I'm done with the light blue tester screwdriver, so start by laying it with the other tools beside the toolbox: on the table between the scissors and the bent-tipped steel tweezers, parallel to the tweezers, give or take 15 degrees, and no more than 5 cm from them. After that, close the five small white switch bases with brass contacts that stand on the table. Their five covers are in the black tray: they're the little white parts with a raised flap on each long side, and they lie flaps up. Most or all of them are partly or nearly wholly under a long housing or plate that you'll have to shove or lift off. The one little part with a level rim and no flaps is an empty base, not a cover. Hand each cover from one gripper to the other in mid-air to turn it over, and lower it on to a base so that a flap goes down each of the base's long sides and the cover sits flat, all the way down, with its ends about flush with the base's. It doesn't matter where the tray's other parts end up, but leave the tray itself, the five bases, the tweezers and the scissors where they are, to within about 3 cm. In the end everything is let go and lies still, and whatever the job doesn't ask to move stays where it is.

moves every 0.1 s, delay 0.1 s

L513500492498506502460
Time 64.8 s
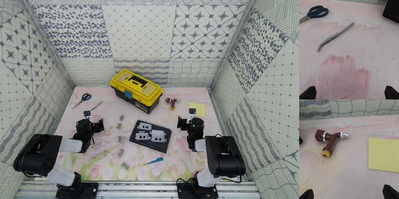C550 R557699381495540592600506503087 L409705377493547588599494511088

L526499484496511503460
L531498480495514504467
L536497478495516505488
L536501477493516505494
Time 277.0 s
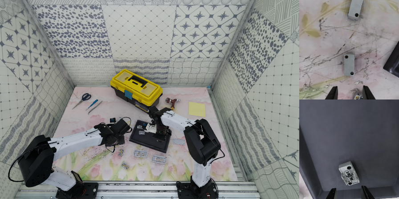C550 R515711348503600497545502589030 L450704343494593537598499518032

R498490502502529502500
R498490502503529502500
R497490502503529502500
R497490502503529502500
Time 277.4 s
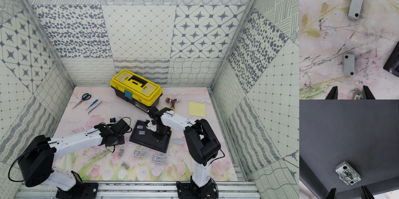C550 R515710347503600497565501576030 L450704343494593537598499518032

R498490502503529502500
R498490502503529502500
R498490502503529502500
R498490502503529502500
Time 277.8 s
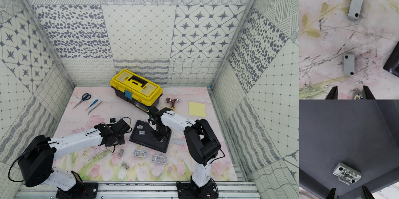C550 R515710347503600497583499556030 L450704343494593537598499518032

R498490502503529502500
R498490501503529502500
R498490501503529502500
R498490501503528502500
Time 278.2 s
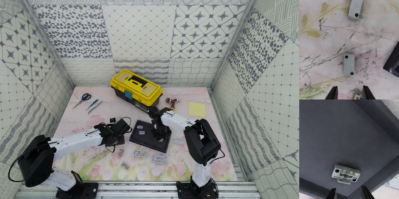C550 R515710348503600497596498528030 L450704343494593537598499518032

R498490501503528502500
R498490501503528502500
R498491501503521502500
R498491501502513502500
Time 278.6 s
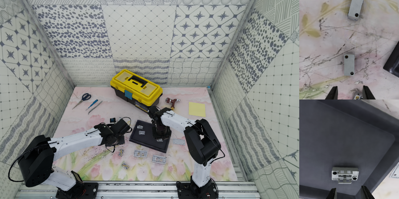C550 R515710348503600497600497505030 L450704343494593537598499518032

R498491501502507502500
R498491501502504502500
R498491501502502502500
R498491501502501502500
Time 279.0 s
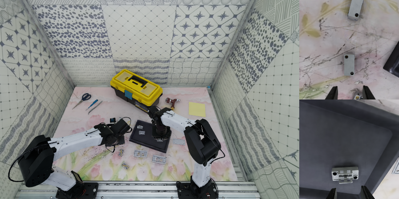C550 R515710347502600497600498497030 L450704343494593537598499518032

R499492501502500502500
R499494501
R499497501
hold
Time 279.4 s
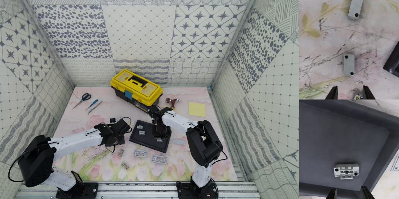C550 R515708348501600498600499496030 L450704343494593537598499518032

hold
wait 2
R499507504500501500519
R498513506500501500519
R498517507501502501510
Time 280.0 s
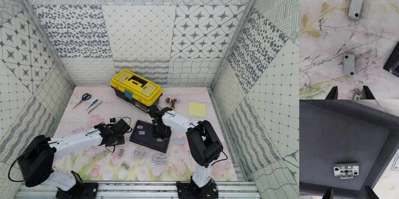C550 R515708348500600499600500496048 L450704343494593537598499518032

R498520508
R500521506
R502521503
R504521500
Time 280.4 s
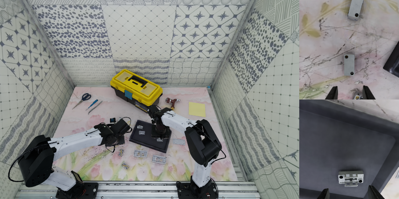C550 R513710350499600501600501496048 L450704343494593537598499518032

R504519498498502498500
R505519498498502498500
R505519498498501499500
R505518498
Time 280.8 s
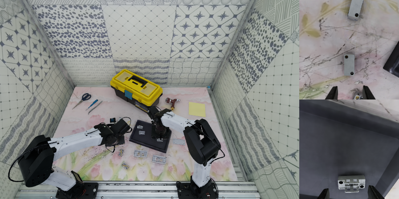C550 R513712350499600501600501496048 L450704343494593537598499518032

R505516498
R503513500
R504512499498501498500
R504512499498501498500
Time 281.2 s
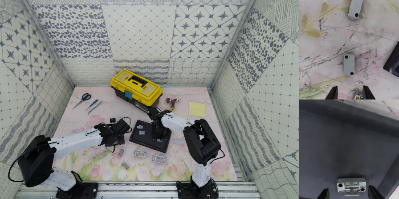C550 R513714349498600501600502496048 L450704343494593537598499518032

R504512499498501498500
R504510499
R504506499
R502502500
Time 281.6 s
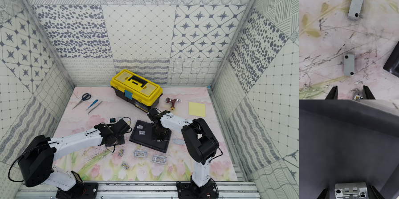C550 R514716349500600499600500496048 L450704343494593537598499518032

R502501501
hold
hold
hold
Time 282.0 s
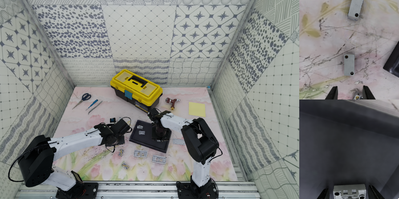C550 R514717349500600499600500495048 L450704343494593537598499518032

hold
hold
R500500500500500500481 L500501500500500500512
R500500500500500500481 L500500500500500500512
R500500500500500500489 L500500500500500500506
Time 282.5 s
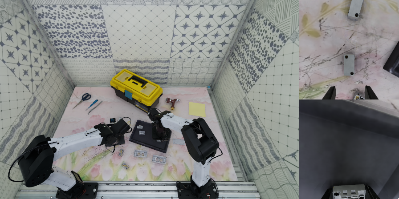C550 R514717349500600499600500495037 L450704343494593537598499518040

R500500500500500500494
R500500500500500500494
R500500500500500500494
R498481500502498502504 L502485502500500496500
R496462501504496504500 L505468503501501492500
R492460503508492508500 L510468506502502485500
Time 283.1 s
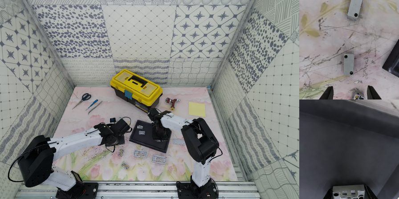C550 R515716348500600499600500496035 L451702343495593537598498518043

R486461506513487513500 L512476507502502480500
R482469507516484517500 L512491505501503478500
R482479505516483517500 L516499505501505477500
R480482506516482518500 L519500506501506476500
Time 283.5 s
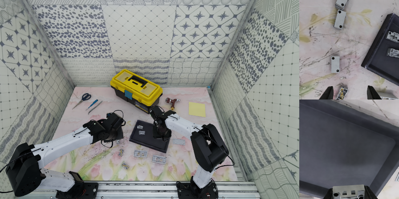C550 R513708349491599509599508506035 L454693346514590540596477518043

R477480510518482519500 L522496509503506474500
R475478513519481520500 L524493511504506473500
R474476514520481521500 L525492510505506472500
R474475514520481521500 L525490511505506471500
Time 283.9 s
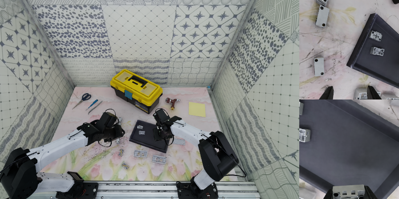C550 R511706348476595518595520522035 L458693348536584540588455516043

R474474513520481521500 L525488511506506471500
R473472513521480522500 L525486512506506470500
R472471512521480522500 L526484512506506470500
R472470512522480522500 L525482512506505469500
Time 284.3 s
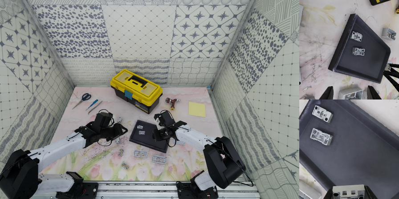C550 R507705350459587526587529540035 L462692351557572540574434513043

R471468511522480523500 L525482512506505469500
R472467511523480523500 L524485512506505470500
R472465511523479523500 L523486512505505470500
R472463510524479523500 L523483512506505470500
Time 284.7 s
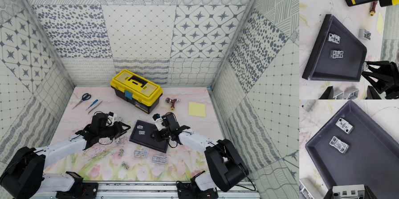C550 R503702351440574530573536558035 L469690354576551541552415509043

R472462509524479523500 L522480512507505469500
R473464507524479523500 L521478511508505469500
R474466506524479522500 L519476510509505468500
R475469505523479522500 L517474510509505468500
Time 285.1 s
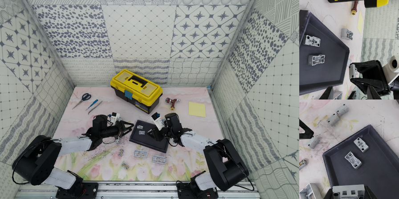C550 R498697354424557531557535574035 L475689357587529539528404508043

R476469504523478522500 L516471509510504468500
R477467504523478522500 L510471505510504476500
R478466502524478522500 L505473500509503484500
R479465500524479522500 L502475496508503490500
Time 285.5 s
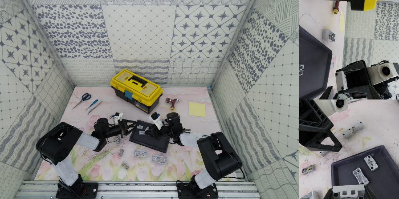C550 R493695356413542526541532585035 L478687361592510539508401507043

R480465499525479522500 L501485496506502494500
R485469498520484517500 L501492495504502496500
R487470498520484516500 L501496495503502497500
R488469499519485516500 L500500496
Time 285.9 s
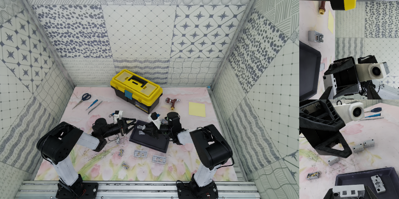C550 R489692356404524517522523595035 L479682361592501538501400500043

R488472500518485515500 L500503497
R488471501518486515500 L500503498
R488468501519486515500 L500502499
R489469501518486515500 L500502500
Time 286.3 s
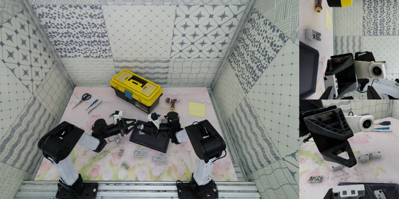C550 R487690356401514509512516598035 L479682360593500537500400500043

R491473500515489513500 L500502500
R494477498512492509500 L500502500
R496479497510494507500
R497481498508495505500
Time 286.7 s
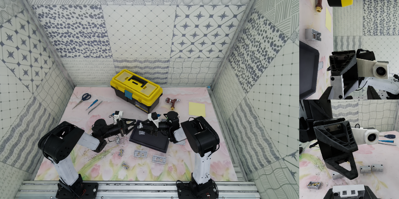C550 R485687357400505503504508600035 L479682360593500537500400500043

R497484499507496504500
R497486499506496503500
R498489500505497503500
R499493499503498502500
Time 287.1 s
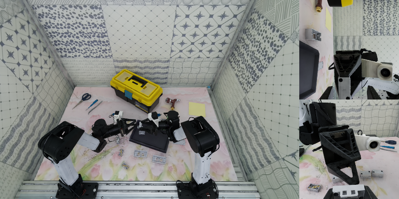C550 R484684357400502500500502600035 L479682360593500537500400500043

R499497499
hold
hold
hold
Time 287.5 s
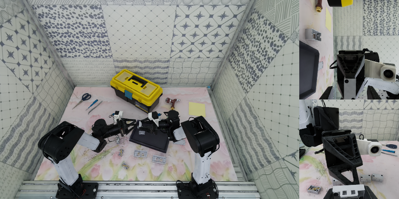C550 R484683357400501499499500600035 L479682360593500537500400500043

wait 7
L505500499
L509500497
L511501497
L511501497501500500500
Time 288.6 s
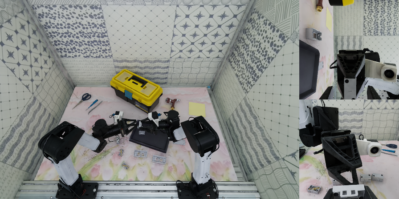C550 R484683357400501499499501600035 L480682359593501537500400501043

L510500499
L509498499
L509496498503499500500
L508496498503499500500
